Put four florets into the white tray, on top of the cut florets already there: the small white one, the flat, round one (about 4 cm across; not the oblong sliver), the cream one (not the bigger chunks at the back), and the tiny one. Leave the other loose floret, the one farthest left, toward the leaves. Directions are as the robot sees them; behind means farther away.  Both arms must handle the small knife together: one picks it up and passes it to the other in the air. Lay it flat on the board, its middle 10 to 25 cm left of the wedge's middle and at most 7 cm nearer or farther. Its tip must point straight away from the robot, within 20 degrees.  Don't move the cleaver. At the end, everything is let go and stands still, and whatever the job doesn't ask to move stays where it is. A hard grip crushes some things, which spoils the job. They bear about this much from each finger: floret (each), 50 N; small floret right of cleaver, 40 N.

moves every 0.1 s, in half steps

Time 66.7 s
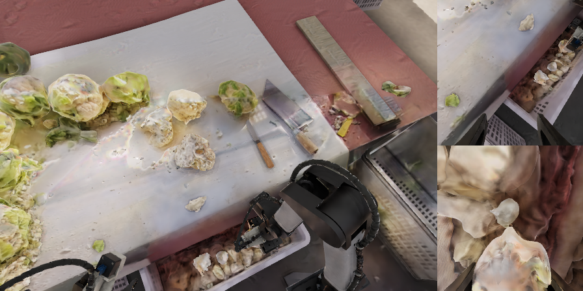C563 R533728275477597491459499591074 L448660248528577558590500456057

R510502494497502496508
R515502487495502496500
R515502487495502496500
R515502487495502496500
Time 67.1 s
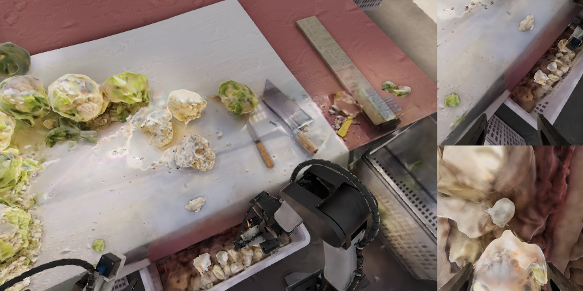C563 R533728276477597491459498591078 L448660248528577558590500456057

R513502486495500496500
R512502488495500496500
R509502491
R509500491
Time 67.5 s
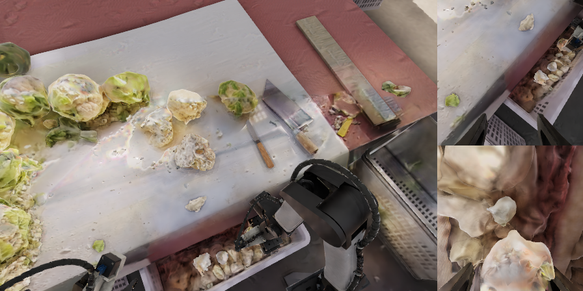C563 R533728275477597491460499592078 L448660248528577558590500456057

R506500492
R506500492
R505500494
R505500494
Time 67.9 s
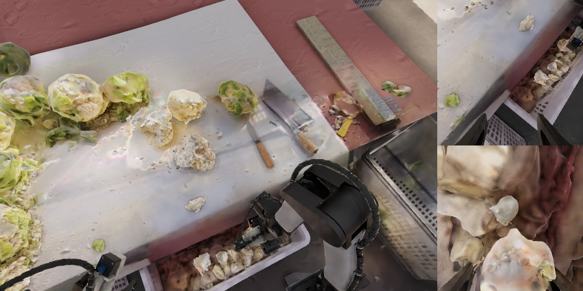C563 R534728275478597491460499592078 L448660248528577558590500456057

R504500495
R502500496
hold
hold
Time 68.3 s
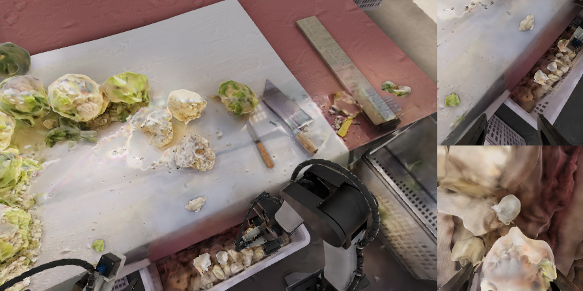C563 R534728274478597490460500592078 L448660248528577558590500456057

hold
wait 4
R507470499
R513442500
R516404494501500503495
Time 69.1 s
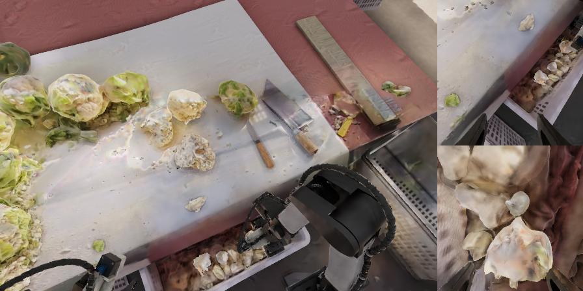C563 R536723273479597489460502591077 L448660248528577558590500456057

R512384494503500504495
R507376494502508501492
R511378490495518496492
R512386493490534489492
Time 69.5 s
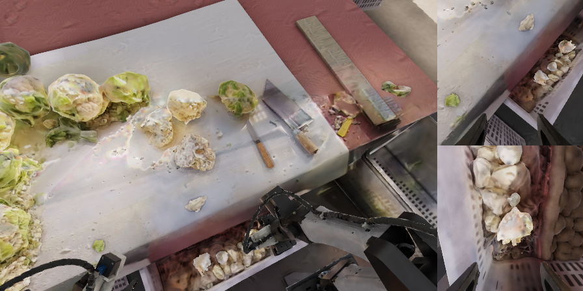C563 R537705273477597492461498592067 L448660248528577558590500456057

R507388503489546486492
R506392510490554484492
R507394514492560485495
R507404523492560485500
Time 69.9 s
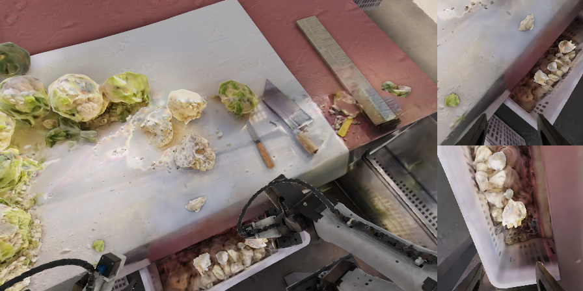C563 R539687274483598492485505599057 L448660248528577558590500456057

R503412535493562486500
R499428553495562487500
R497440567497562488500
R497458585499562488500
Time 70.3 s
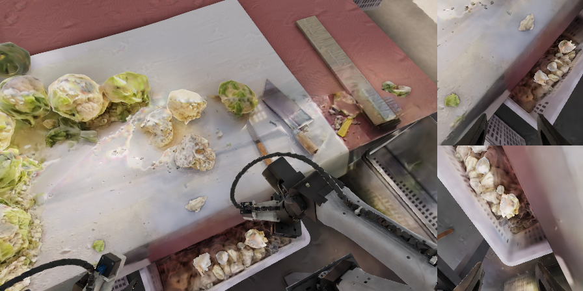C563 R539677279488599491509510599057 L448660248528577558590500456057

R494468597502560487500
R491478580505544494500
R489484585507542494500
R488486592507544494500
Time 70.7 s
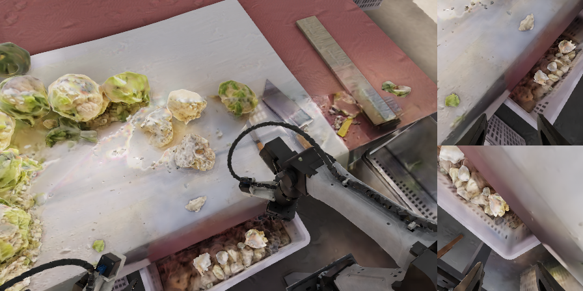C563 R540675290494599489535513593057 L448660248528577558590500456057

R488488592509540495500
R486490600509542495500
R488488600509544495500
R487488593509538495500
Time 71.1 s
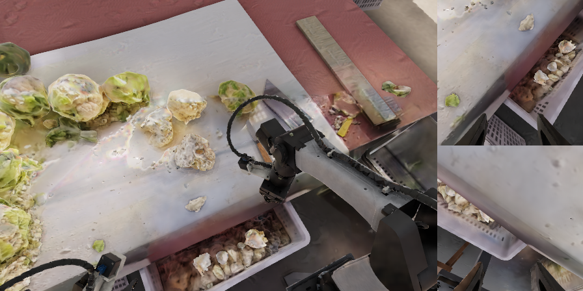C563 R539675302497599488553512584057 L448660248528577558590500456057

R489490599510542494500
R491490598508544493500
R492490591509540495500
R493492594508542493500
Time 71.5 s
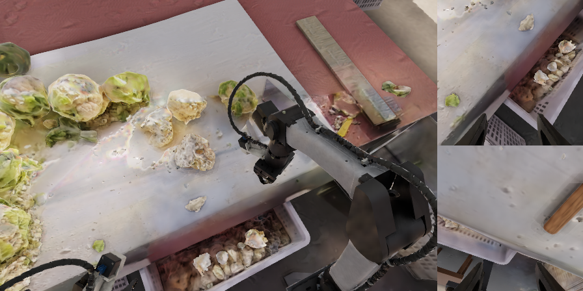C563 R538675312499599488566510575057 L448660248528577558590500456057

R492490596506544492500
R491492589508540493500
R496494589508542493500
R500494580504540491500
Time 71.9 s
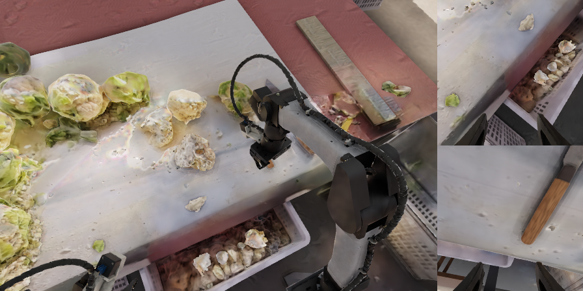C563 R537675325502599486579507561057 L448660248528577558590500456057

R497492585506540492500
R499494564507530494500
R501494549504526495495
R501492545504524495495
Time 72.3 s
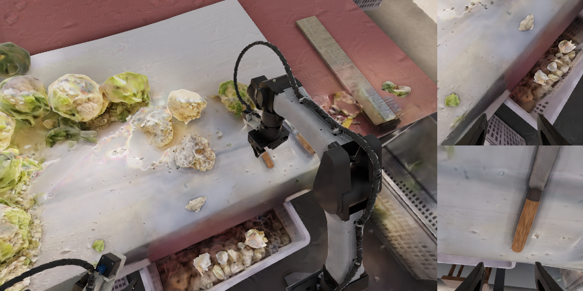C563 R536674332504599484587505550054 L448660248528577558590500456057

R497494554506524496500
R499498548506522496500
R503500541506520496500
R502498538508516497500
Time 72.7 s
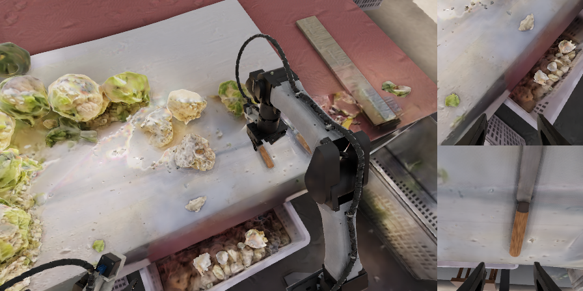C563 R536674337504598483590503543053 L448660248528577558590500456057

R501496540508516497500
R500498542510516498500
R501500540508516497500
R503500532508512497500
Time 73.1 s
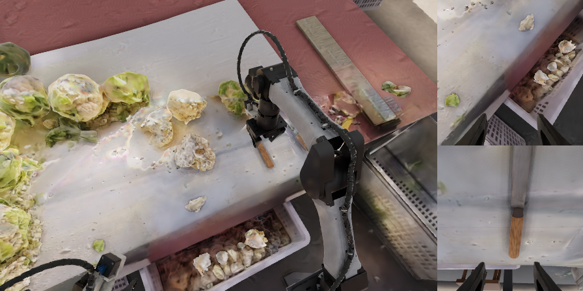C563 R536674339505598483592502538053 L448660248528577558590500456057

R502500528510510498500
R502500523509506500500
R501498525509506500500
R500498524511506501500
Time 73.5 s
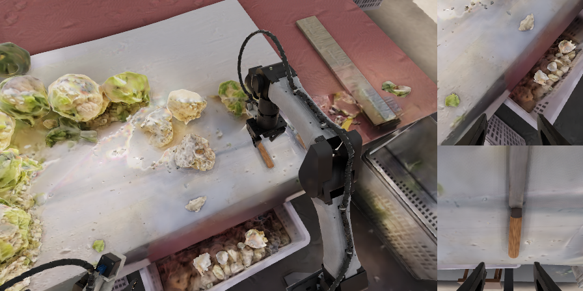C563 R536674339505598482593502537053 L448660248528577558590500456057

R501500527511506501500
R500502524511504501500
R498500523508504502500
R496500518508502502500
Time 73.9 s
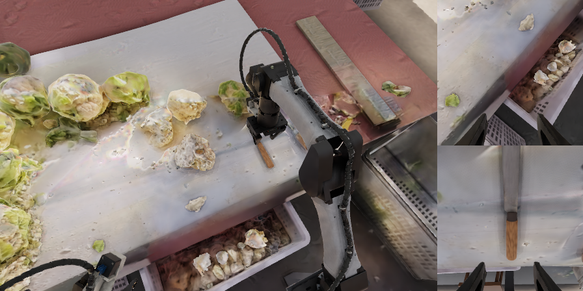C563 R536674342505599485594500535053 L448660248528577558590500456057

R497502512
hold
hold
R501502494
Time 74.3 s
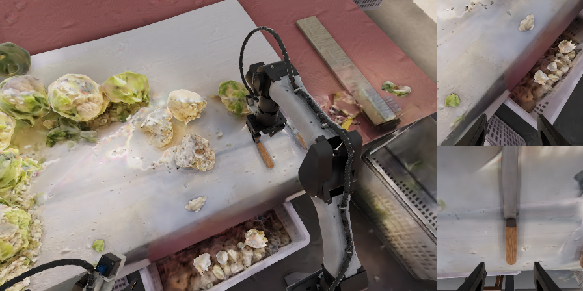C563 R536674343505599487594500535053 L448660248528577558590500456057

R501500494
R501498494
R500496496
R499496497
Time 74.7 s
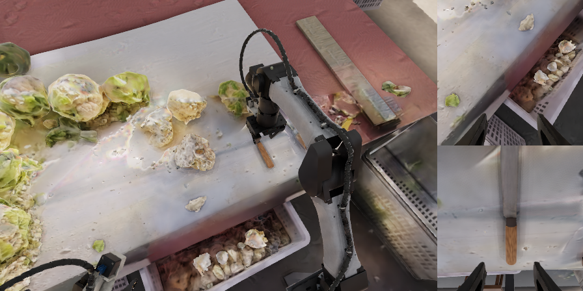C563 R536675342505599486594500535053 L448660248528577558590500456057

R498494499
R497492501
R497492501
R498514504
R500532504
R500544504
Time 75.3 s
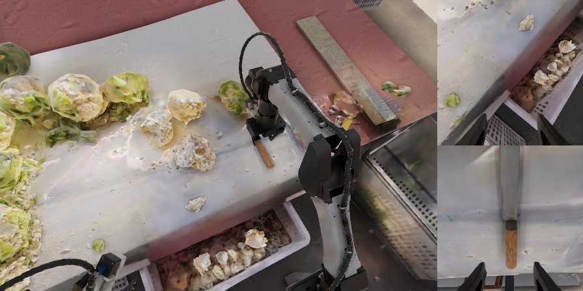C563 R536679342506599484594500535053 L448660248528577558590500456057

R500540509
R499530515
R499524515505500503500
R500520513
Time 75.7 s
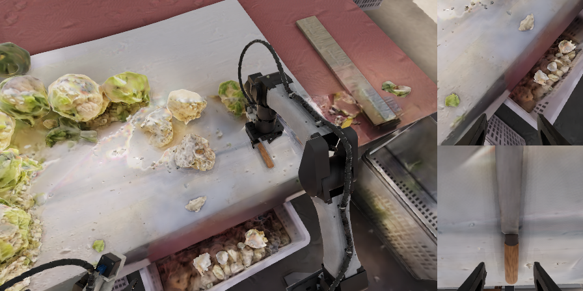C563 R536683342505599485594500535053 L448660248528577558590500456057

R502520510
R504524506
R505528504
R503528504
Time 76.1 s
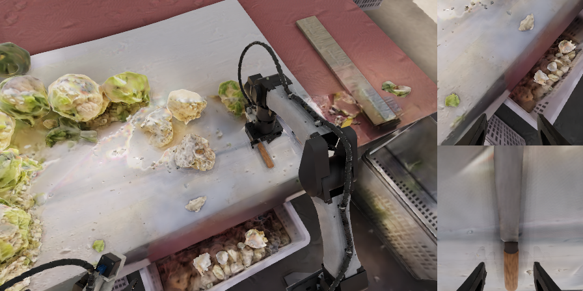C563 R536685343505599487594500535053 L448660248528577558590500456057

R503522504
R504520502
R504518500
R504518500
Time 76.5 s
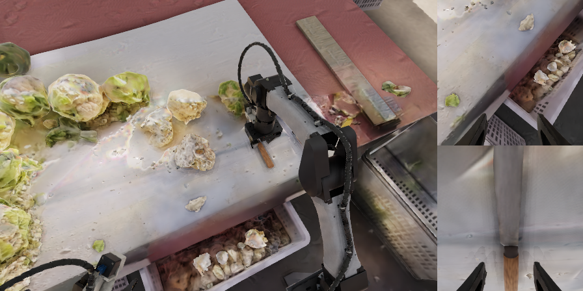C563 R536686344504599488594500535053 L448660248528577558590500456057

R505516498
R504514500
R505514498
R504514497
R502514496
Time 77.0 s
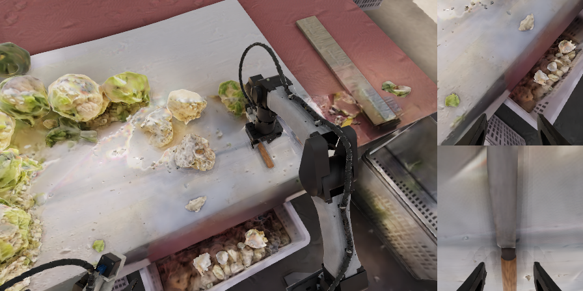C563 R536686344504599487594500534053 L448660248528577558590500456057

R499510497
R499506497
hold
hold
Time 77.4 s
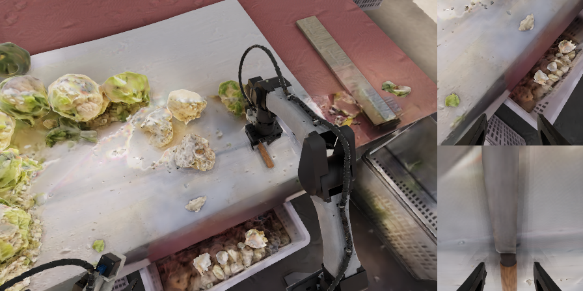C563 R537688343505599486594500534053 L448660248528577558590500456057

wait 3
R500498500500498500494
R499496502500498500494
R499496502500500500488
R499496502500500500488
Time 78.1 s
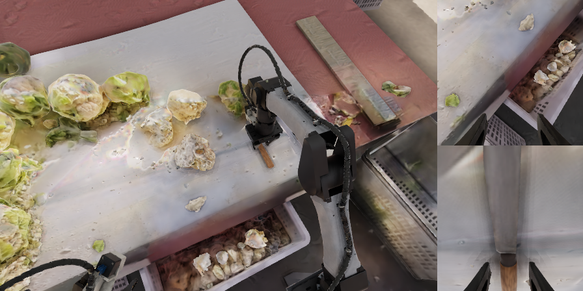C563 R537688343505599486594500535043 L448660248528577558590500456057

R499496502500500500488
R499496502500500500488
R499496502500500500488
R500498500500500500488
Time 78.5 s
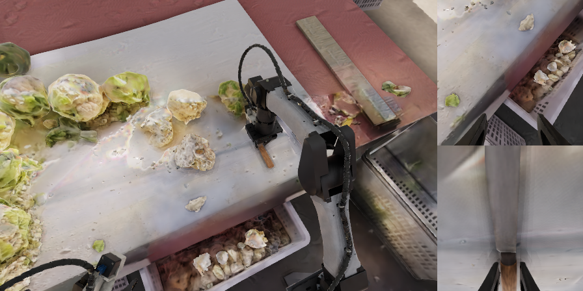C563 R537688344505599486594500535022 L448660248528577558590500456057

R499500497500500500488
R499502497500500500489
R501502498500500500491
R501502498500500500495
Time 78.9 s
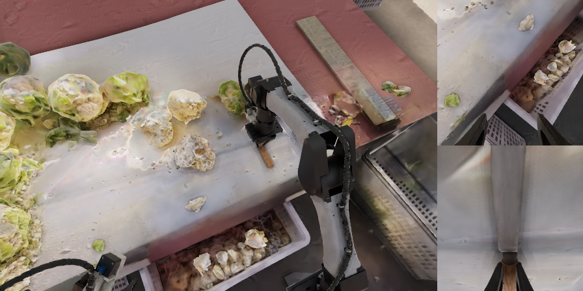C563 R537688344505599486594500535016 L448660248528577558590500456057

R501502498500500500495
R501472494500500500495
R502442490500500500504
R504412486
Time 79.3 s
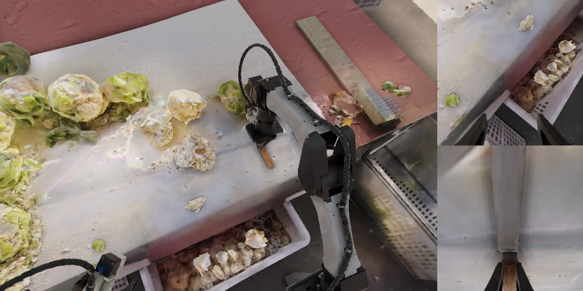C563 R537686343505599485594500535016 L448660248528577558590500456057

R506386487
R503404493
R504428491
R505450489
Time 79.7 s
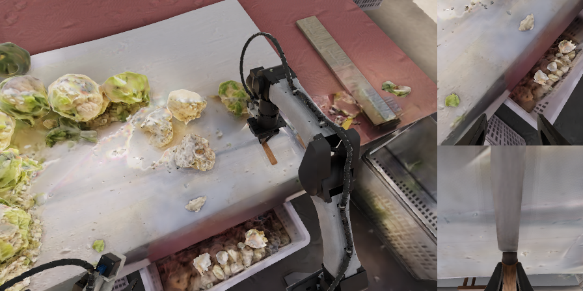C563 R537678343505599485594500535016 L448660248528577558590500456057

R503460495
R500460500505500503500
R499464502507500503500
R500472504507500503500
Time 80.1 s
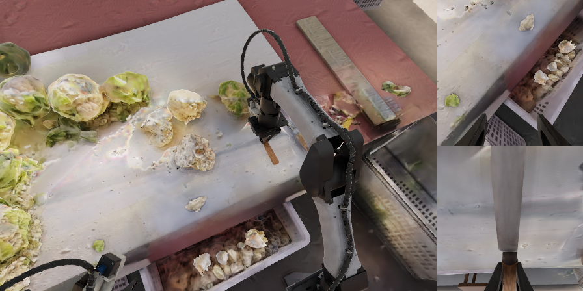C563 R537674342505599485594500535016 L448660248528577558590500456057

R501484503
hold
R502510501
R502512501
R502512501
R502512501
R500512500
R500510500
R500510500
R500510500
R500510500
R481490489503502499500 L517500515507492499500
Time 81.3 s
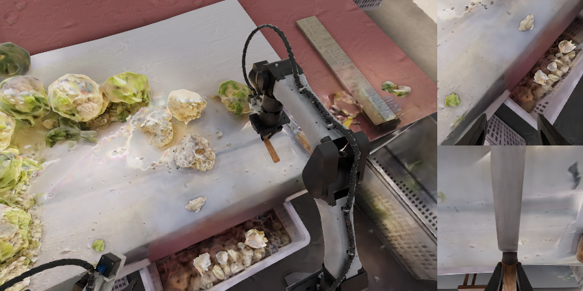C563 R537671342504599487594500535016 L448660248528577558590500456057

R461470475506504501500 L534500531513482500500
R446452465511504501500 L548500543521476499500
R449444472514504502500 L529494538518476500500
R439432471520506505500 L517492543519470498500
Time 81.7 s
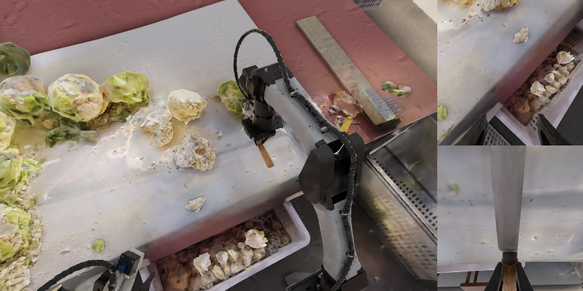C563 R532671338506599486594500535016 L457660251527572564592502460057

R436432467523510507500 L516494550519466498500
R428438461522512506500 L531498552521466497500
R443450471520510505500 L514488546521468499500
R437460470522510506500 L505484551522462499500
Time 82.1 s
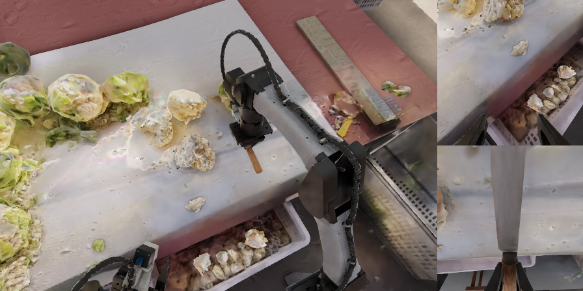C563 R523665331504600492594499534016 L464661256522567571595502468057

R436470467520512505500 L507482556524460500500
R427470463522512506500 L523486559527460499500
R439468475521510508500 L506484549524462500500
R436466472523510508500 L499474555530458501500
